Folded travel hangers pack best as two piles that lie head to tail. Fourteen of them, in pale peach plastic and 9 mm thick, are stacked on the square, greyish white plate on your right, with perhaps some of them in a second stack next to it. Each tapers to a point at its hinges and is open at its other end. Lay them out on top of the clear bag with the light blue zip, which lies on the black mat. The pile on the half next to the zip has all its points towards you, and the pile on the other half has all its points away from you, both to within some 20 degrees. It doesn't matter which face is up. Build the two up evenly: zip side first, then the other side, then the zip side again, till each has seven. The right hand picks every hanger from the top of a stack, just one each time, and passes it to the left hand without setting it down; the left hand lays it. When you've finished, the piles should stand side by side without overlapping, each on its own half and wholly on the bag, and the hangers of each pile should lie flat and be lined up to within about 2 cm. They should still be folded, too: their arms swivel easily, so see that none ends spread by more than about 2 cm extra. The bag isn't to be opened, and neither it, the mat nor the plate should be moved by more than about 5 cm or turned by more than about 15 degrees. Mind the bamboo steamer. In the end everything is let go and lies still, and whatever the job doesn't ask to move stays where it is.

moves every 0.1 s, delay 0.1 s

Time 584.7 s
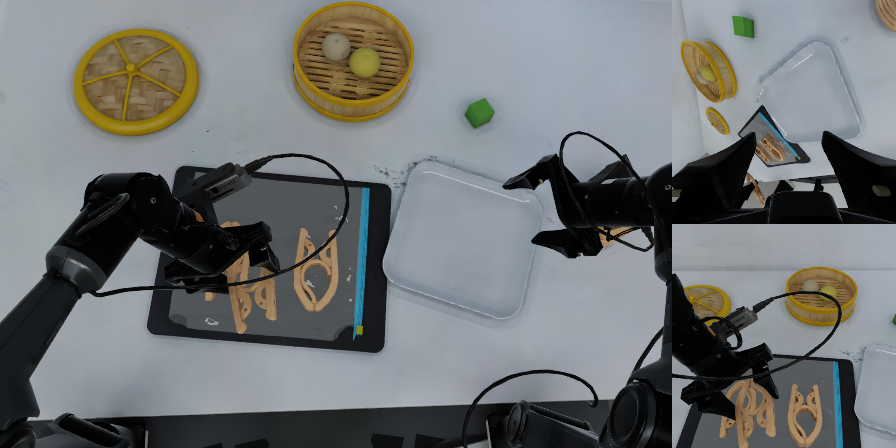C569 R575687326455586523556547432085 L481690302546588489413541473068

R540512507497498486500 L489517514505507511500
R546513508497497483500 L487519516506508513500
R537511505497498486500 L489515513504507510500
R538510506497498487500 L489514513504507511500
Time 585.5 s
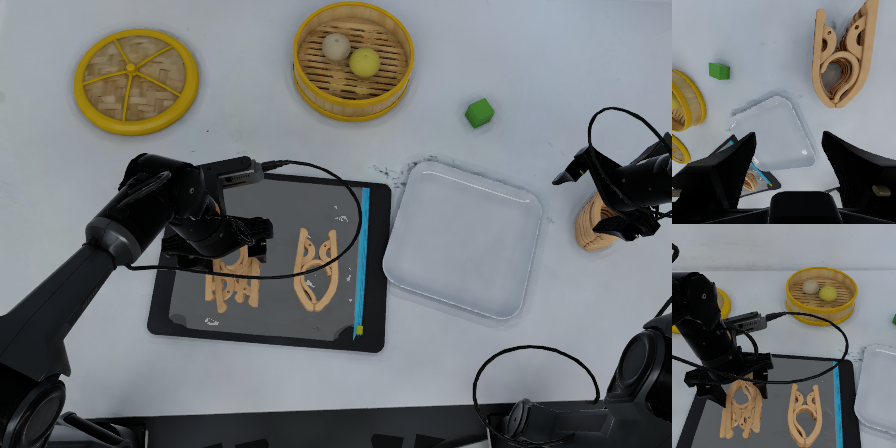C569 R598692332480596517569527433085 L474701311522597492403521488068

R540509505495497486500 L489514513504506511500
R542509506495497486500 L488515514505506512500
R533508503495498489500 L490511511504504509500
R528508502496498491500 L492510509503504507500
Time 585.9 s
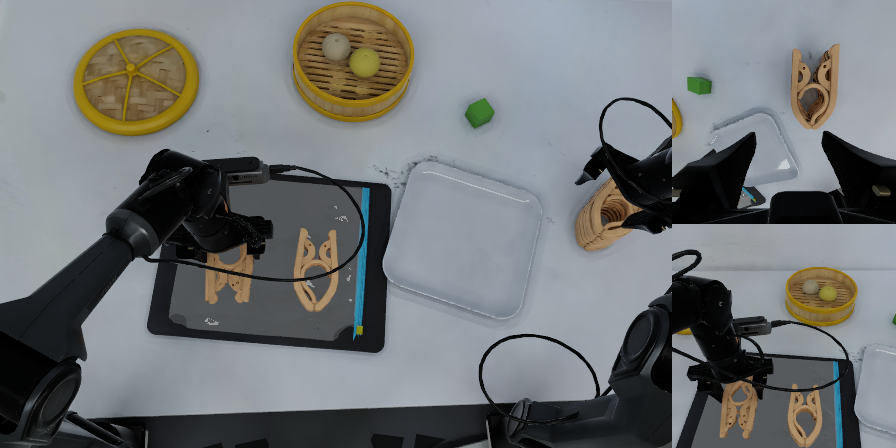C569 R609694334491599512574515435085 L471706314510599495401509496068

R525508502496498492500 L493510508503503506490
R524508503496498492500 L494510507503503506504
R522507502496498493500 L494509507503503506500
R519506502497499493500 L494508505502502505500
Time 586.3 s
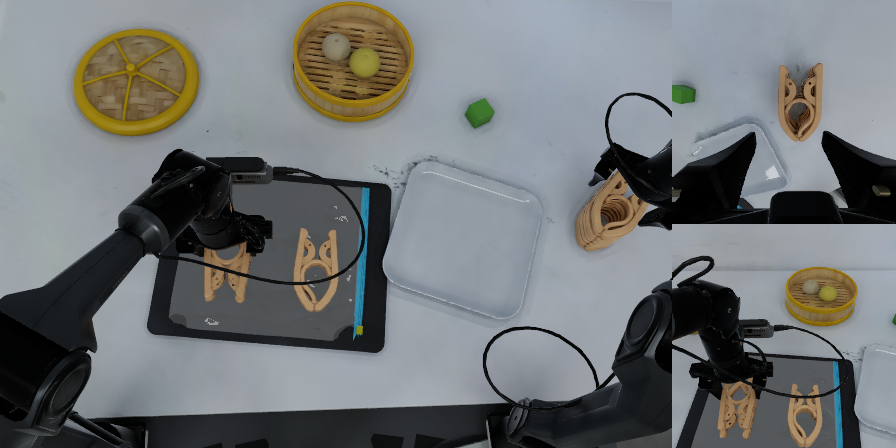C569 R615696335498600509576507436085 L470709317503600497400503500068

R515504501498499495500 L495505503501501503500
R510506500498499497500 L497506501
R508508500498500498500 L497508500
R506511500497500499500 L497510499
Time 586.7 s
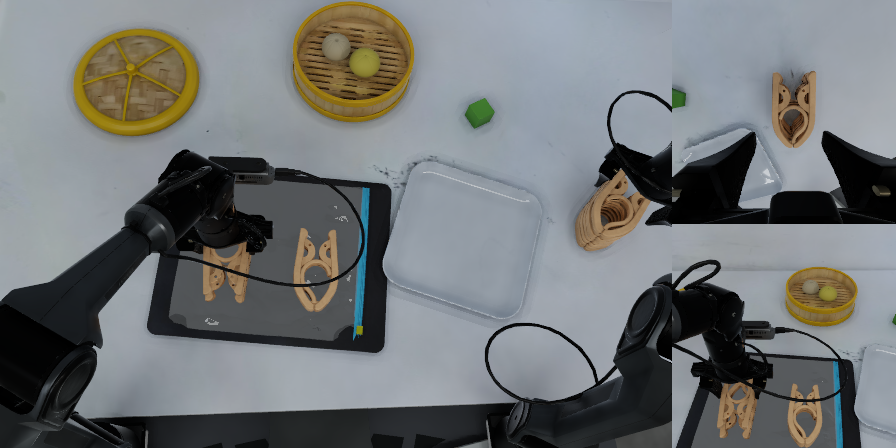C569 R618698335500600507577504436085 L469710318501600499400501501068

R506512500497500499500 L496511498
R506510500 L496510497
R506506500 L496507497
R506504500 L495505497
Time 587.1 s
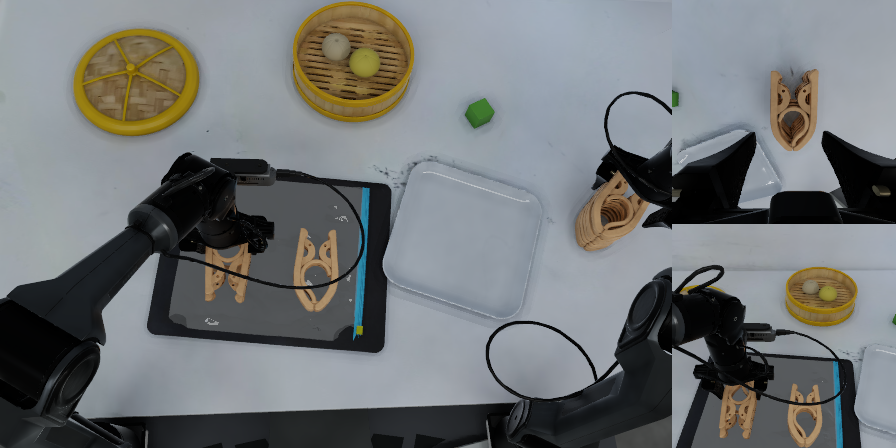C569 R618700335499600504577503436085 L470713319501600499400501501068

R506504500 L495504497
R506504500 L495503496
R506503500 L496502497
R505503500 L497501499
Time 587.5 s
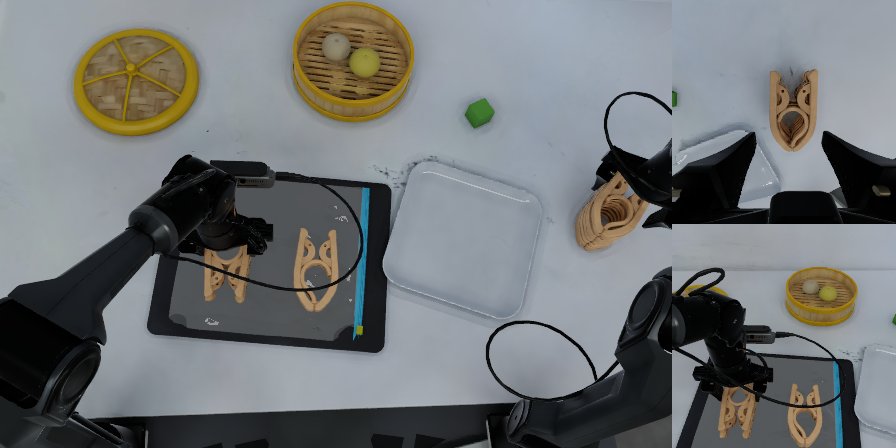C569 R618700335500600504577502436085 L469713318501600499400501501068

R504502500
R502501500
hold
hold
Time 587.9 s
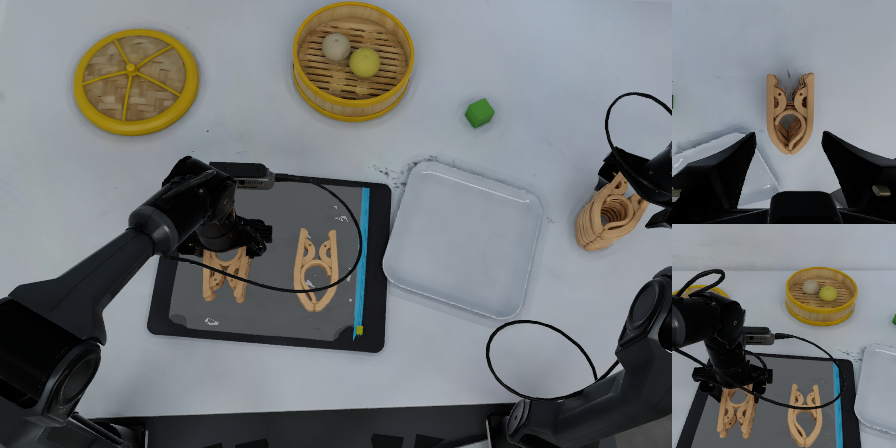C569 R620701335501600504577501436085 L469714318500600498400500501068

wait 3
R501508501497500501500 L500504500
R503516502495501502500 L500508500
R503518502495501502500 L501509500
R503515502497501502500 L501509500
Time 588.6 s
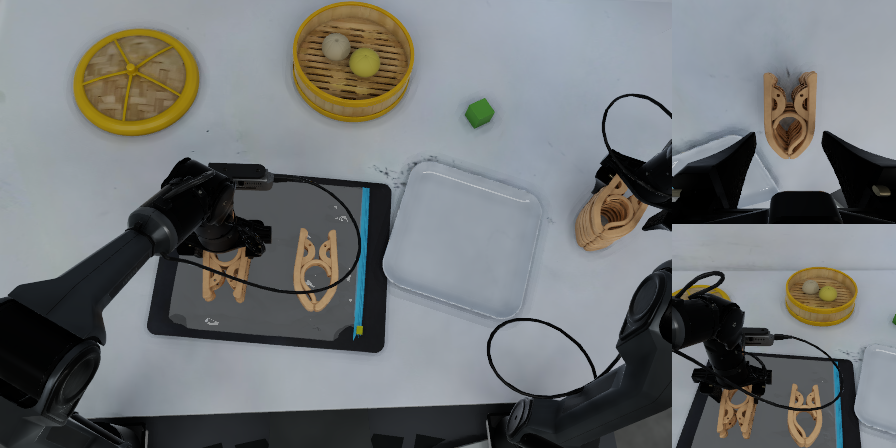C569 R620705335500600500577500436085 L468715318500600499400500501068

R502508502 L500508500499500501490
R502505502 L500507500499500501504
R501502502 L500505500
L500504499
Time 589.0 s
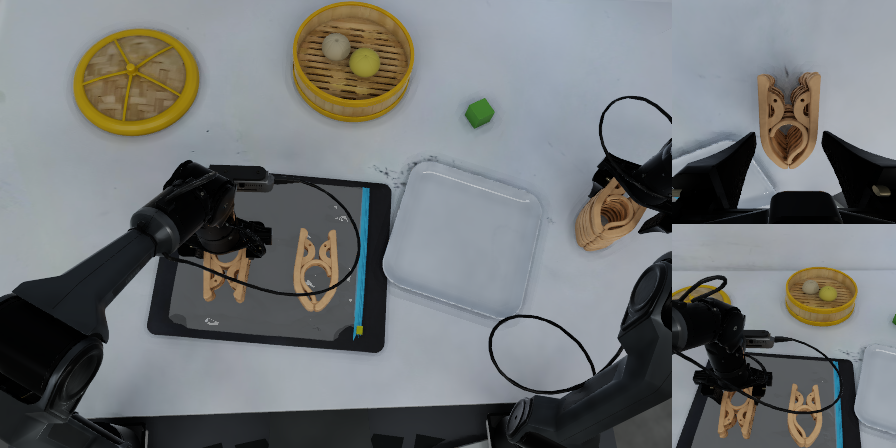C569 R621708335499600498577499436085 L468716318500600499400500501068

R499501500500500500476 L500503499500500500532
R499501500500500500476 L500503499499500500532
R499500500500500500487 L501502500499500500520
R499500500500500500494
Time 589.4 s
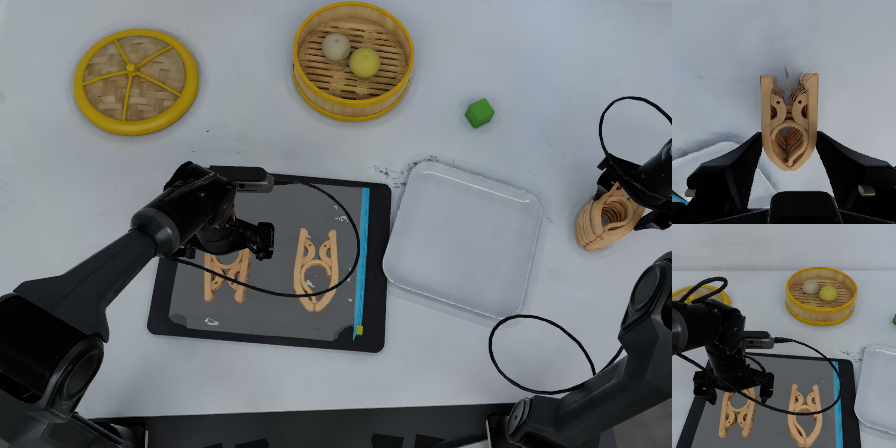C569 R621708335499600498577499436068 L468717318500600499400500501098

R499500500500500500494
R499500500500500500494
R499500500500500500504
R495494499502499501500 L500492500501500497500
R491487498504497503500 L500484499501501495500
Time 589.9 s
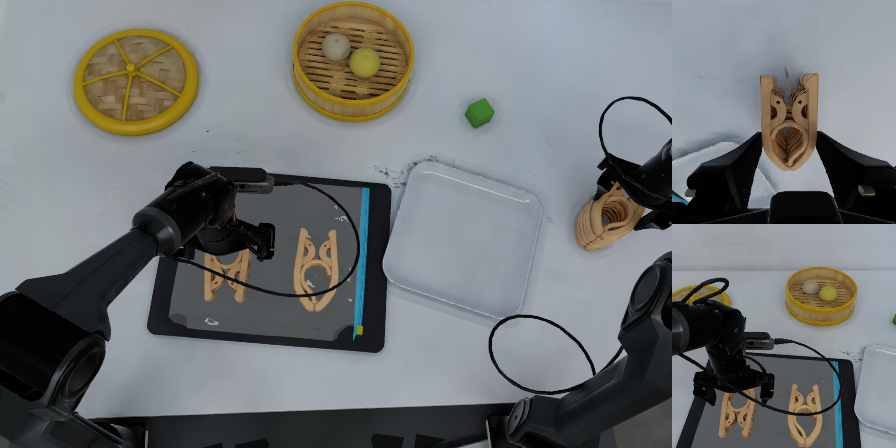C569 R621708335499600498577499436068 L468718318500600498400500501099

R480477497508494506500 L503470496502501490500
R470467497512492509500 L507460493502501487500
R462468495513491511500 L512459491502501486500
R458472494512491512500 L515462491502501486500
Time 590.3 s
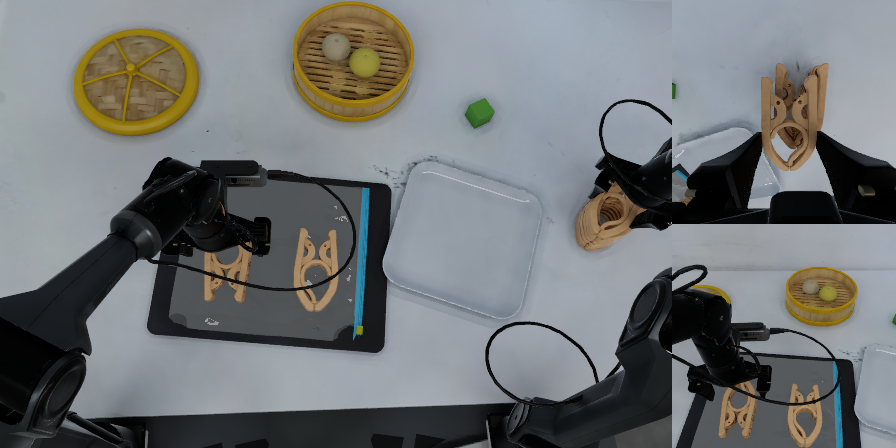C569 R615702334494600507580509441068 L469710317509600500400509501099

R455477494510492512500 L517465490502501486500
R466483496507494509500 L512474493502501490500
R464484496507493509500 L513475492502501489500
R460484495507492511500 L516473491502501487500
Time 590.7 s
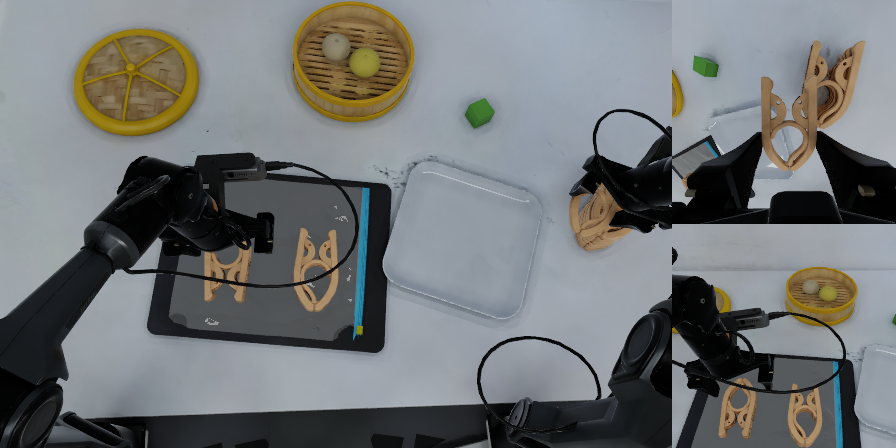C569 R604696333483597516582523448068 L473700315522598502402521502099

R453482494508491513500 L519469490502501484500
R463484496507493510500 L515476492502501487500
R462484495507493510500 L515476491502502487500
R459484494508493511500 L516474490502502486500
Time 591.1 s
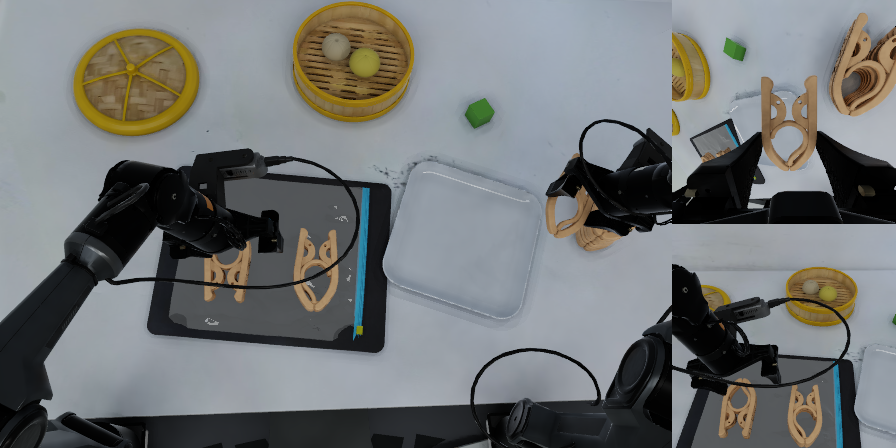C569 R593692331472593521582535455068 L478693313535594504406535502099

R453482493509492513500 L518471488502502484500
R463485495507493510500 L514478489501502487500
R463484495507493511500 L514479488501502487500
R460483493507492512500 L514478486501502486500
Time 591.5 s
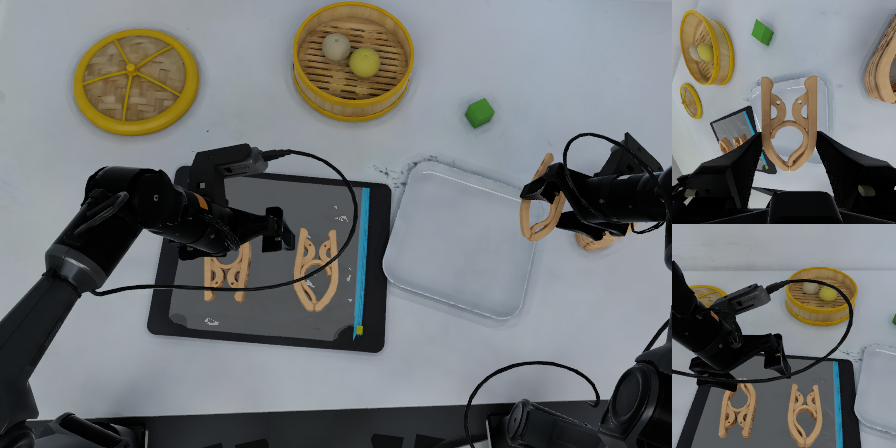C569 R581689329460588526580547463068 L483686311548587506412548505099

R454481492508491513500 L516474485501503484500
R464483493507493510500 L513478488501502488500
R464483492507493511500 L512478487502502487500
R461481490507492512500 L511477486502502486500
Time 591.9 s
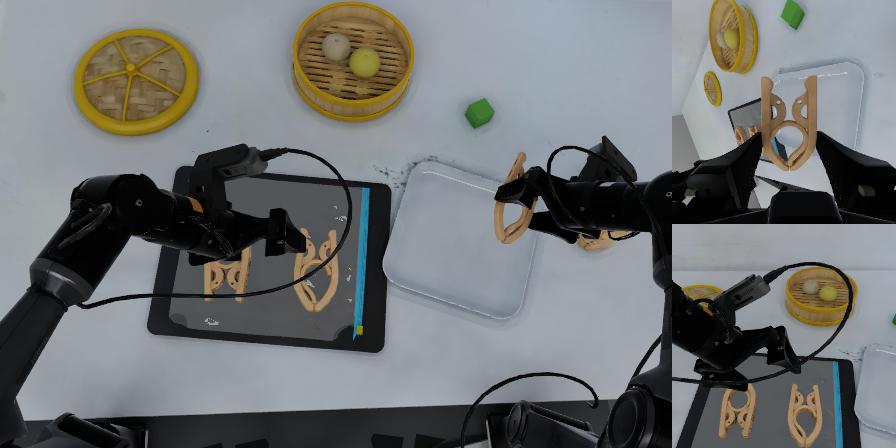C569 R570685326449581528576558471068 L487679308560580506420560507099

R455479488508491514500 L513473484502503484500
R464482490507493511500 L511478488502502487500
R464481489506493511500 L510478486502503487500
R462480487507492512500 L509477485502503486500
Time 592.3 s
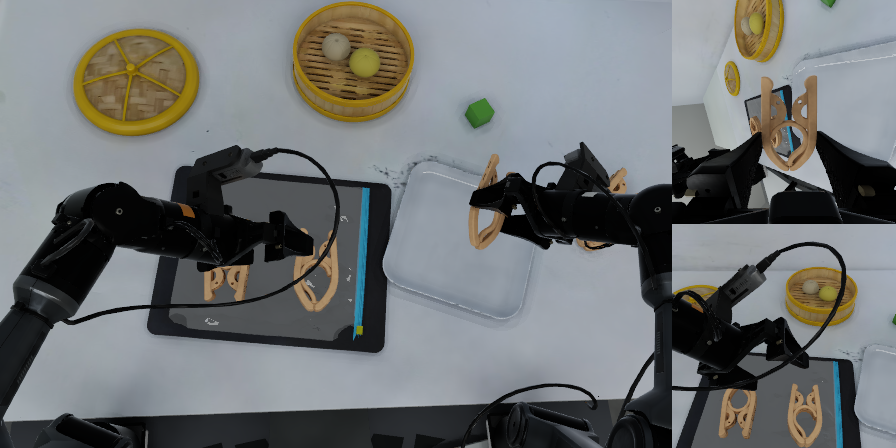C569 R559681323438573529570568479068 L491672305571570507429570509099

R458477485508491514500 L510473483502503484500
R467481489507493511500 L508478486502502487500
R468480488507493511500 L508477485502503487500
R465478485507492512500 L507476483502503486500
